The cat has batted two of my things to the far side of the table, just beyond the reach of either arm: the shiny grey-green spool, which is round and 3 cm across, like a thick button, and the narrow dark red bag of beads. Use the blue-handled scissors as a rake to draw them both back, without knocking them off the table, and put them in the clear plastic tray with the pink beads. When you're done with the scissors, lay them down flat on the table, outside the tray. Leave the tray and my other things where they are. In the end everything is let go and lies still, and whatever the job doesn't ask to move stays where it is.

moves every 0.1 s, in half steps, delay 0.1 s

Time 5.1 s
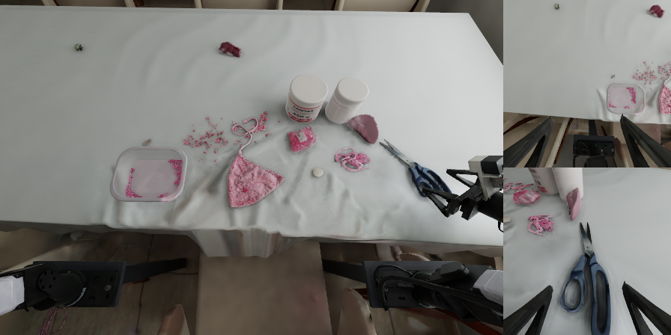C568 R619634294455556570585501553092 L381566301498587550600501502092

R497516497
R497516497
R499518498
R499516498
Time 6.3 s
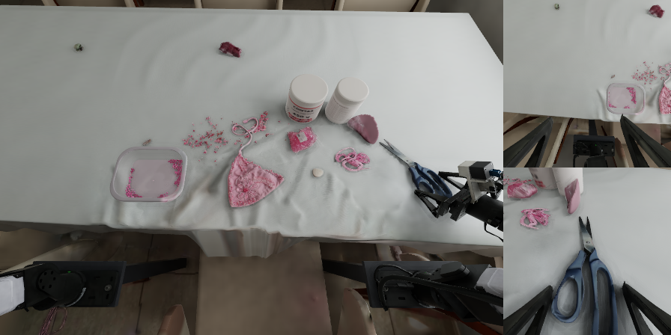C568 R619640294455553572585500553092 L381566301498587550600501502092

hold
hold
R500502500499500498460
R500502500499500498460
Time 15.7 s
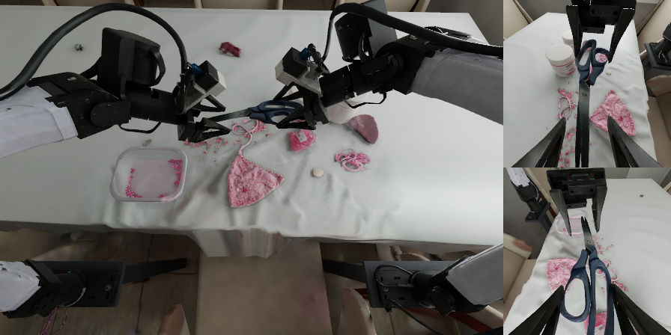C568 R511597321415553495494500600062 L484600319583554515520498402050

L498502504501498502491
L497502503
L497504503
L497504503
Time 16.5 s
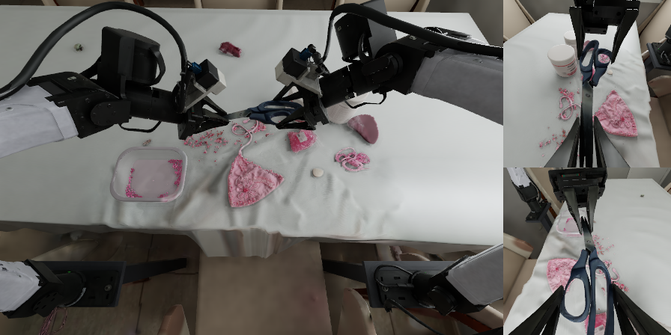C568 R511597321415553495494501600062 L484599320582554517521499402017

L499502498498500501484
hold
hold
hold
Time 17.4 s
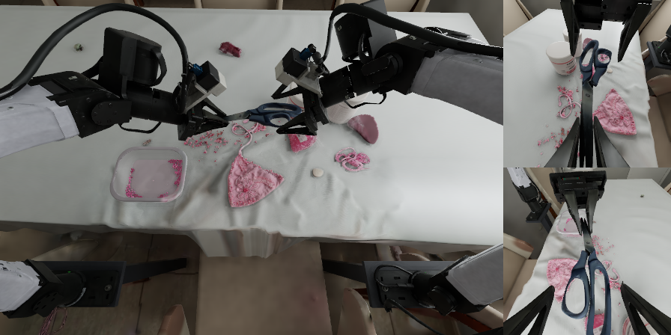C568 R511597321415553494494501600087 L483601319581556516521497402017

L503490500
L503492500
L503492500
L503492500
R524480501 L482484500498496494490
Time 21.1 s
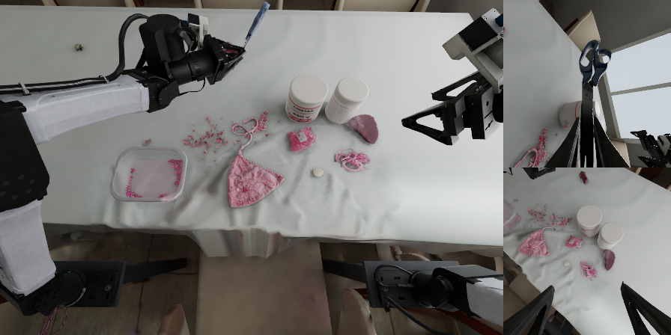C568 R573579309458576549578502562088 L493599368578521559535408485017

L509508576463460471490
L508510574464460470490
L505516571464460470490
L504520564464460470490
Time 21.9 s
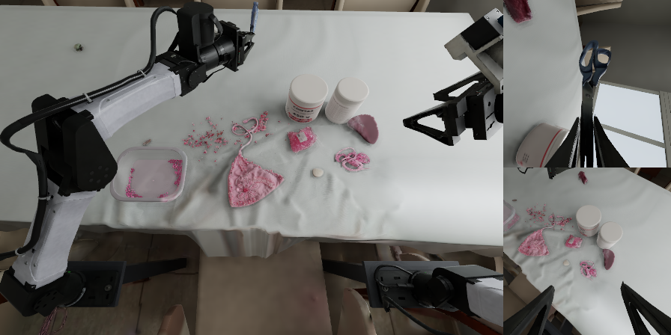C568 R573579309459576550579502562088 L499605387561528574507405530017

L491584521485488504490
L492556515491492505490
L492544512495492504490
L492534512498494504490
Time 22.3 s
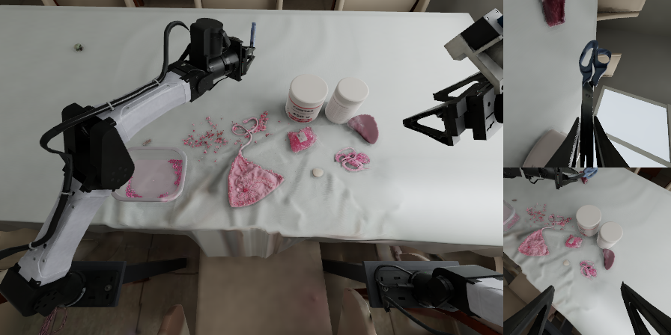C568 R573579309459576550579502562088 L499616388559534573508407537017

L491534511498494504490
L492538509497494505490
L491538508497494505490
L491536508498494507490
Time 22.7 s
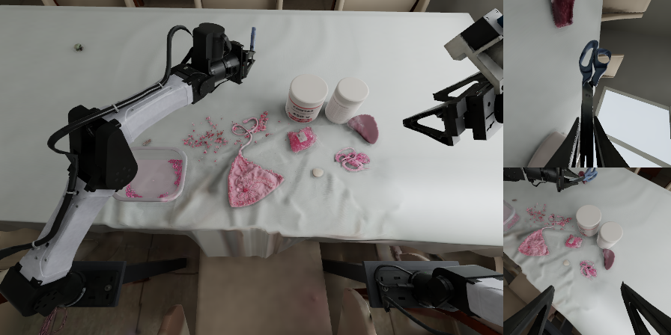C568 R573579309459576550579502562088 L499619389559536573508408539017

L491534508498494507490
L491534508498494507490
L491534508498496507490
L491530508500496506490
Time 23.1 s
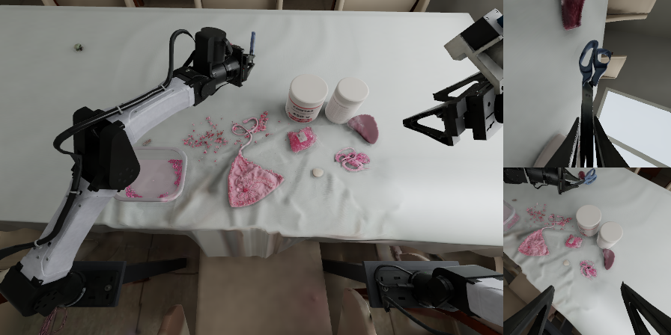C568 R573579309459576550579502562088 L499623389558538572509409540017

L492522506500496506490
L491516508501496504490
L491512508
L491512508
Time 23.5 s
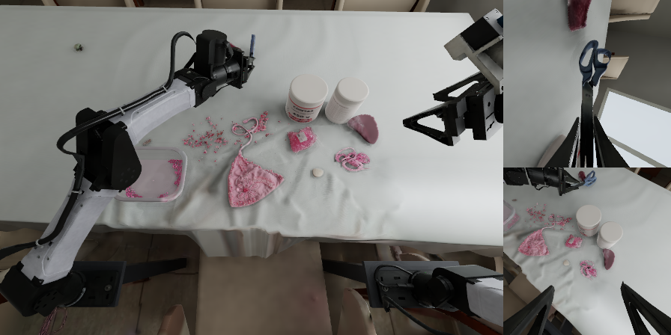C568 R573579309459576550579502562088 L499624389558538572509409541017

L492514506
L491512508
L492508506
L495502504
L500496503
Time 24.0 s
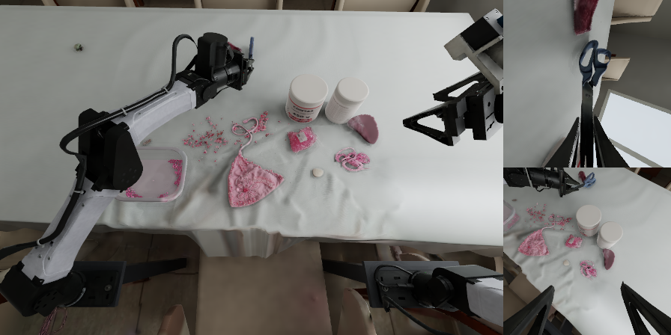C568 R573579309459576550579502562088 L498627389556539573510409541017

L500494503
L500496500
hold
L499504498
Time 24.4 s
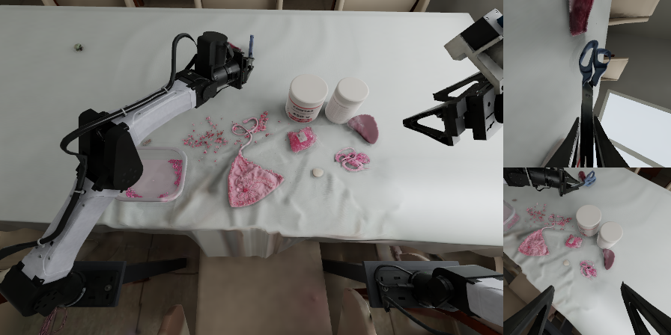C568 R573579309459576550579502562088 L498625390556538574510409540017

L499506498
L500506497
L500504497
L499504498
L499506498
L500504497
L499504498
L499504498
L499504498
hold
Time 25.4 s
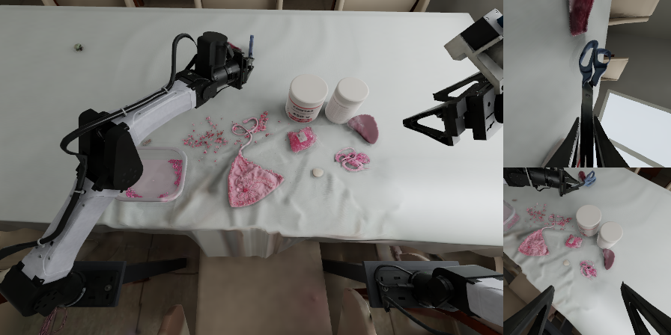C568 R573579309459576550579502562088 L498626390556538573510409540017

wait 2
L500496500
L502496499
L482496510
L464496522
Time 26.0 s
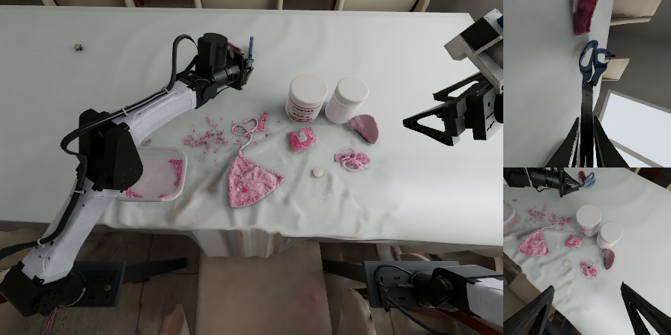C568 R573579309459576550579502562088 L498627389556539573511409541017

L455492527500496500490
L446490535500490500490
L453490532502480499490
L465490527500474497490
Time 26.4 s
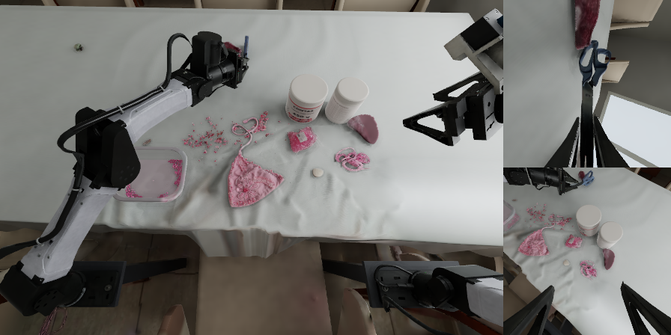C568 R573579309459576550579502562088 L494627392554540574510409541017

L470490520500468497490
L471488519500464497490
L466490518500460497490
L465490517500458497490
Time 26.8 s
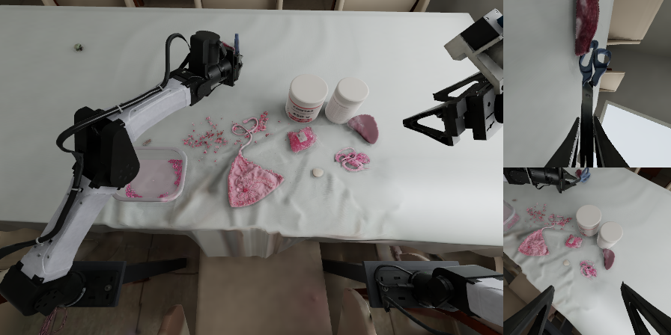C568 R573579309459576550579502562088 L488627396542540582504409542017

L462490514500458497490
L459490514502458499490
L455490512503458497490
L454488510503456497490
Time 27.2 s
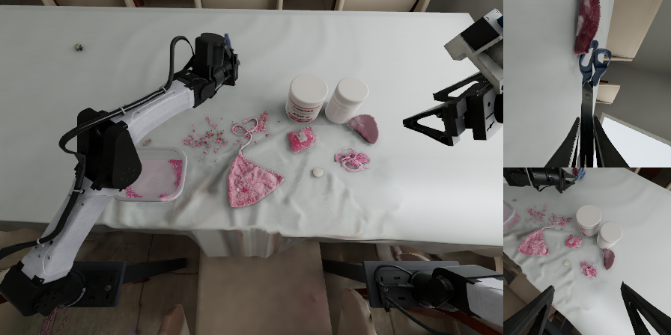C568 R573579309459576550579502562088 L484628397527540588498409542017

L451494504501458502490
L453492500502460506490
L454494495502460509490
L452496493502460512490
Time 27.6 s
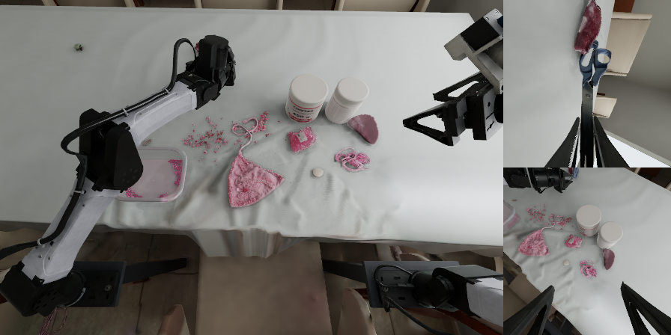C568 R573579309459576550579502562088 L479629397510540591495409541017

L450498490500460513490
L447496487500462513490
L446496485500462513490
L445496484500462513490
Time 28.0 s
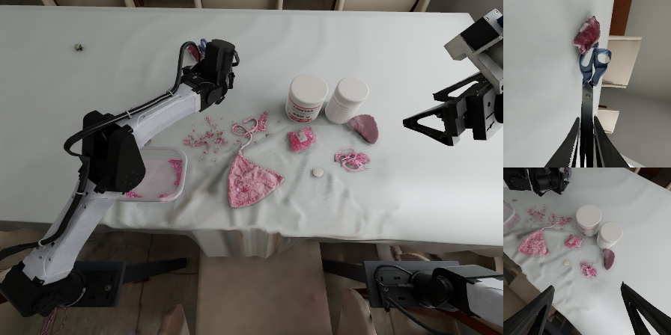C568 R573579309459576550579502562088 L474630395495541591497409541017

L444498480500460513490
L444496477501460510490
L444496474501460510490
L446496473502462509490
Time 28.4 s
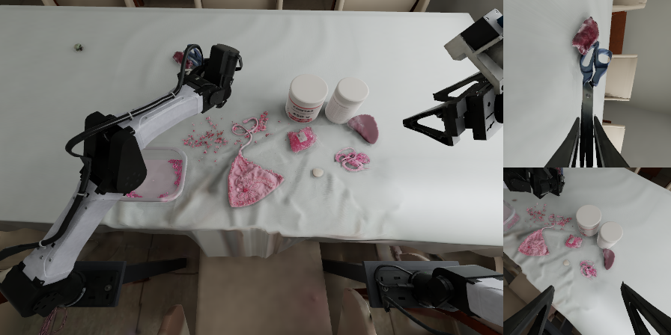C568 R573579309459576550579502562088 L467632392476542588499410543017

L447496469502462509490
L448498466502464509490
L469456482512476498490
L492416499518488487490
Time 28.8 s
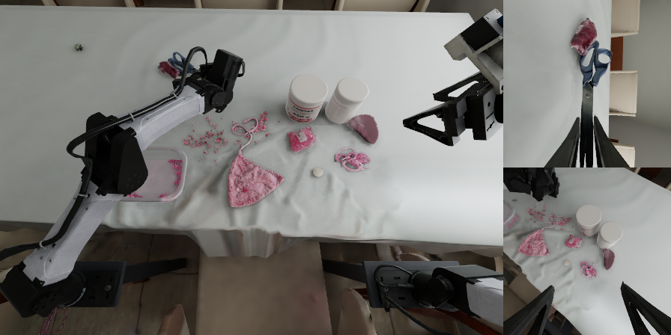C568 R573579309459576550579502562088 L459634387459541581500411545017

L492384512523498481490
L488352523528502477490
L462360527523504481490
L433384533518502487490
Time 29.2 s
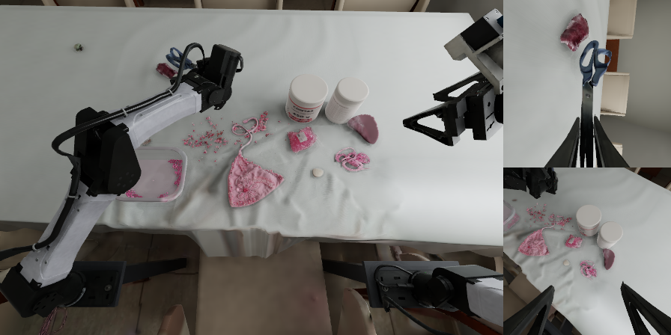C568 R573579309459576550579502562088 L460625388462537585493408538017

L406422535510500494490
L398454534
L402466530503502497490
L414458528505504496490
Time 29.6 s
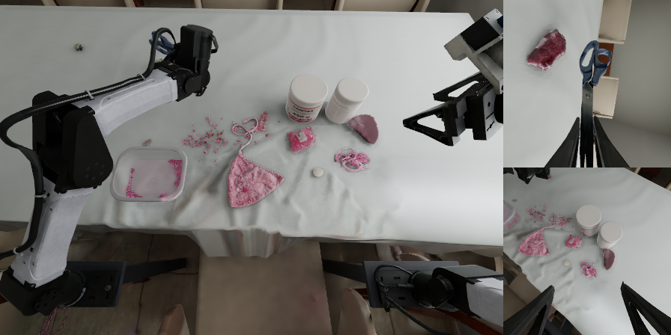C568 R573579309459576550579502562088 L444619394463535586488406533017

L420446529508506494490
L418436530510506494490
L415436530510506494490
L441442521509504495490
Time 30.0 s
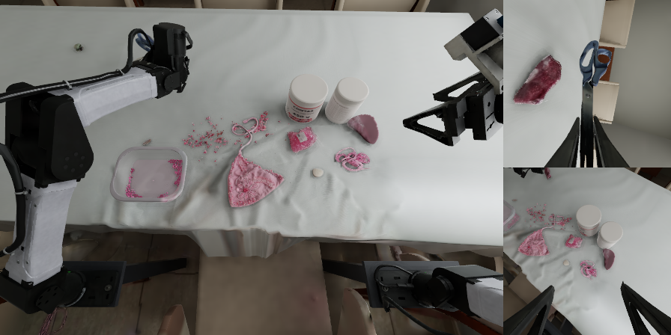C568 R573579309459576550579502562088 L431619399465535587486406532017

L444446521507504496490
L440444522509506495490
L428442527510506494490
L411440531510504494490
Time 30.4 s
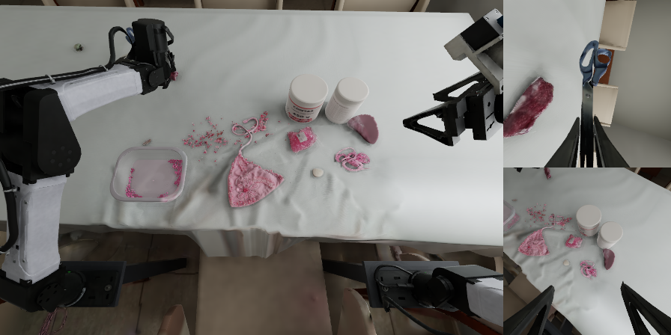C568 R573579309459576550579502562088 L423619402467536587485407533017

L405438533510504494490
L411436531513506494490
L448436523512506495490
L451438523512506495490
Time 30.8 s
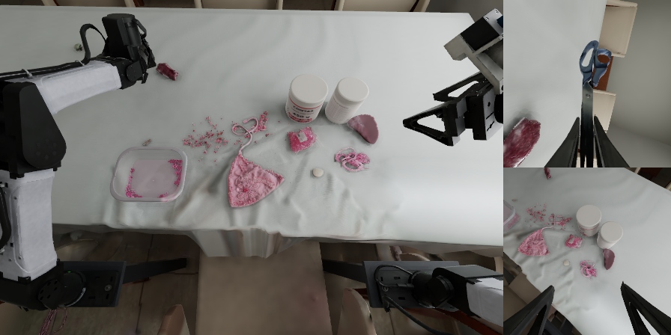C568 R573579309459576550579502562088 L407619406468536588482407532017

L444438526512506495490
L433436533513506494490
L412434538516504494490
L406442540515504496490
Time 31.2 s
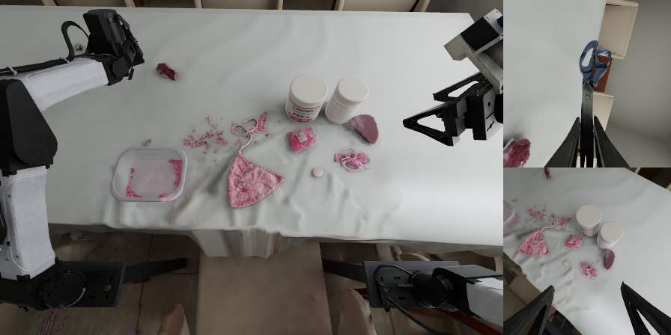C568 R573579309459576550579502562088 L398616409471535589481407531017

L410460539510506497490
L420480539507508496490
L424500538505508496490
L423510536503508495490
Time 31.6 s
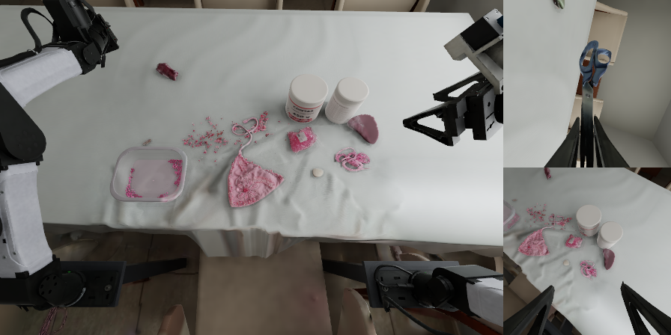C568 R573579309459576550579502562088 L382609414471531591478406525017

L432530534500508494490
L442538528499506496490
L457544523497506497490
L477528517499506498490
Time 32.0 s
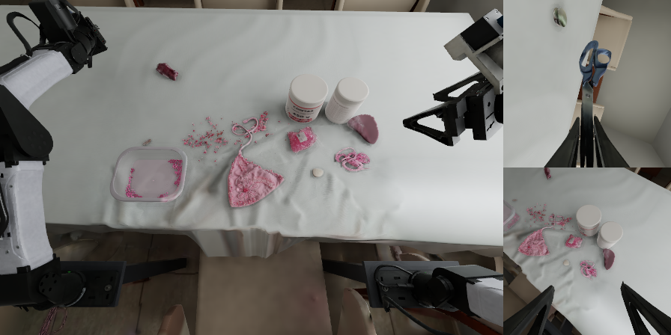C568 R573579309459576550579502562088 L370615418473533590476407527017

L492522512499506498490
L496516508
L496516508500502500490
L494520508
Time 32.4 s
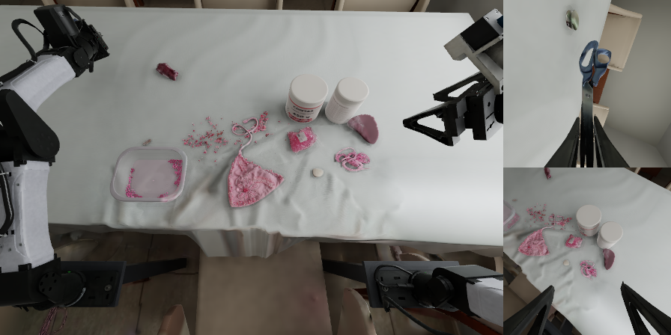C568 R573579309459576550579502562088 L369620419475536590475408530017

L492524506
L494522505498500501490
L494516505
L492516506
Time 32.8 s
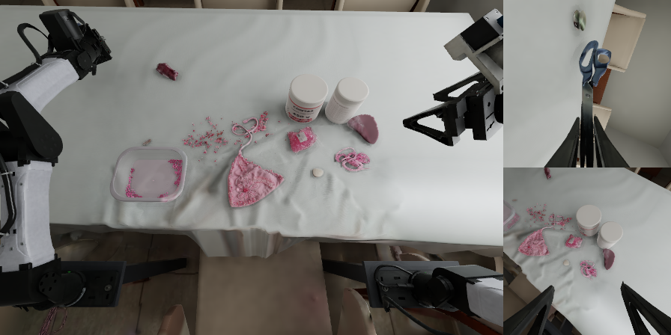C568 R573579309459576550579502562088 L369624419475538589475409532017

L495516507500502500490
L495512507
L494502508
L492496506
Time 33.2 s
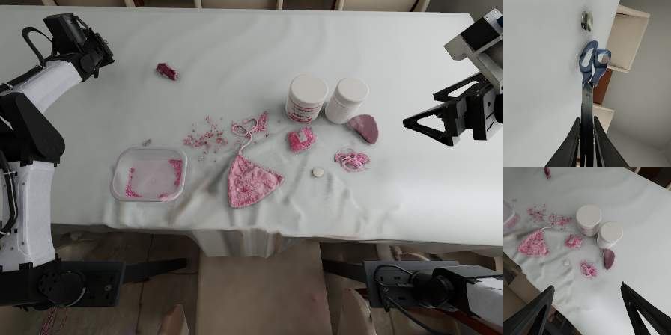C568 R573579309459576550579502562088 L369627419476540588475409534017

L492494506
L492496506
L492496506
L491496505
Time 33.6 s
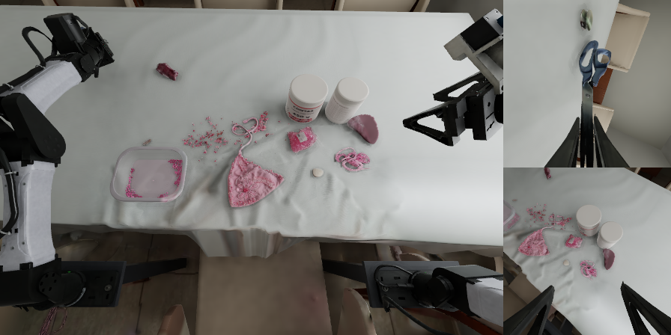C568 R573579309459576550579502562088 L370627419476539589475409533017

L493500501
L494500500
hold
hold
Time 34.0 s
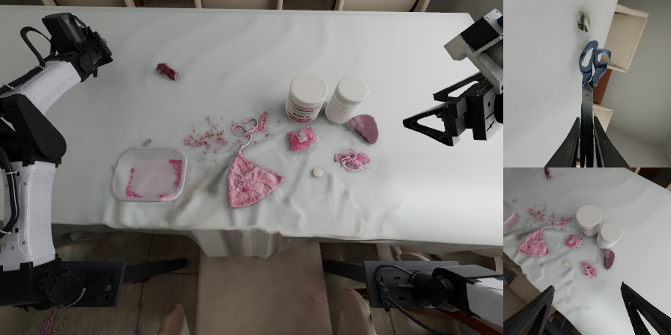C568 R573579309459576550579502562088 L368626419476538589475409533017

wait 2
L490502498
L479502497499498498490
L469504495499496498490
L464504494499494498490
L468502493500486500490
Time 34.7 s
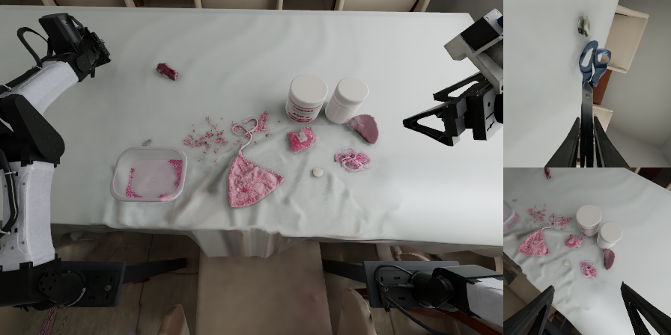C568 R573579309459576550579502562088 L366627419476539589475409533017

L477504491500480500490
L480502488500472500490
L480502486499468498490
L477502482499464498490
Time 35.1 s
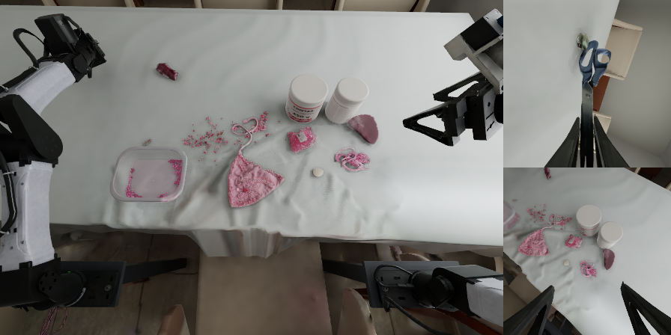C568 R573579309459576550579502562088 L360627417466539586473409531017

L479500481502464499490
L485502479501466502490
L488506476498466504490
L488510471495466507490
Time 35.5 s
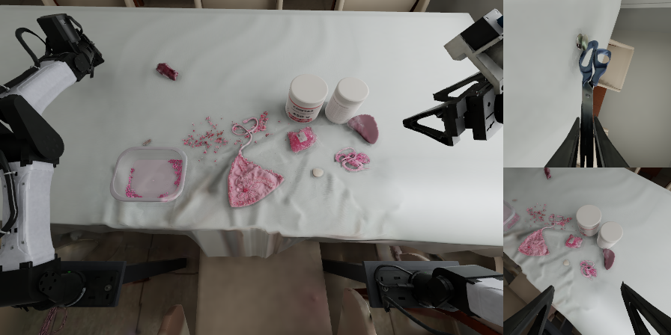C568 R573579309459576550579502562088 L356627415453538580470408526017

L487514466491466508490
L487514463489466509490
L486514462489466509490
L486508462492466509490
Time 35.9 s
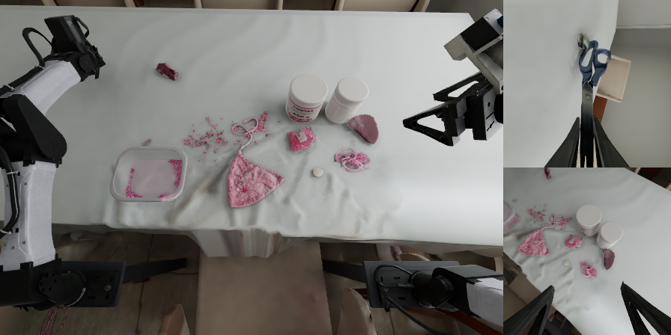C568 R573579309459576550579502562088 L354629411443540571470409528017

L486506459492466509490
L488508458492466509490
L488508455492466509490
L490508454493468511490
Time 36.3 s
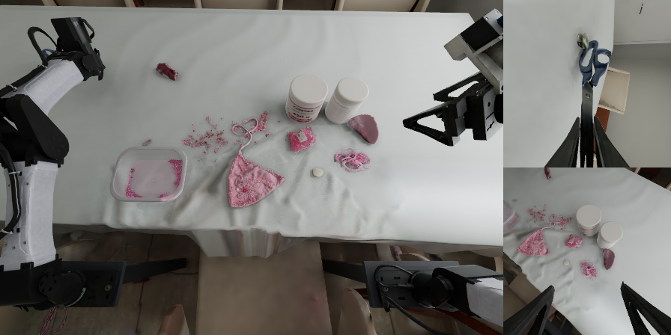C568 R573579309459576550579502562088 L351630406431541560471409530017

L491510452493468511490
L493514445491466511490
L497518440488466510490
L497514440491468511490
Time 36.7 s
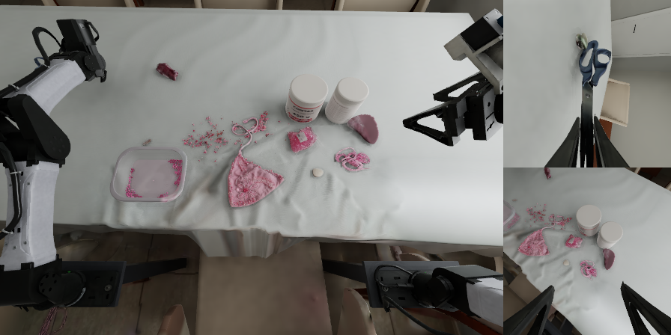C568 R573579309459576550579502562088 L349631400423541548471409531017

L497512440490470513490
L502478462499480508490
L508442485510490502490
L518428493511504504490
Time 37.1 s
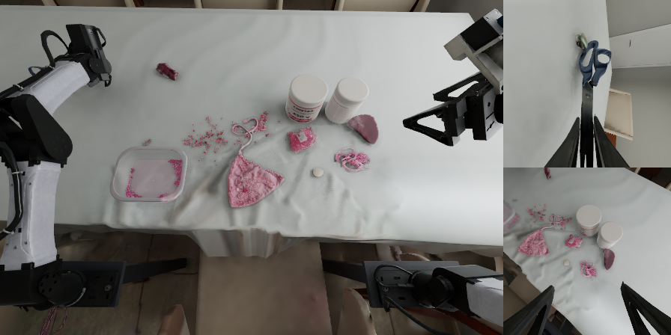C568 R573579309459576550579502562088 L348633394416539538472409531017

L526418494505514509490
L531420490490522516490
L532424489477528522490
L532438486469532526490
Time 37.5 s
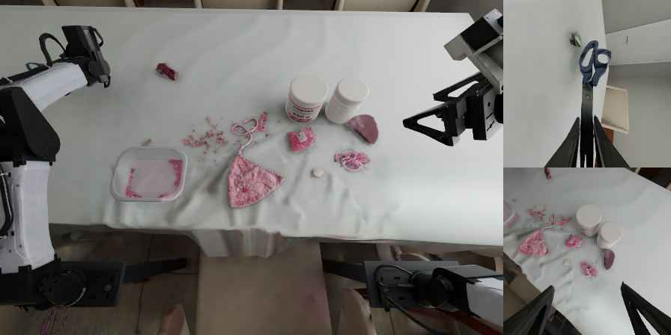C568 R573579309459576550579502562088 L349630394417536544477408532017

L533450483465534527490
L534458482462536529490
L536458480462536529490
L539456481463536531490
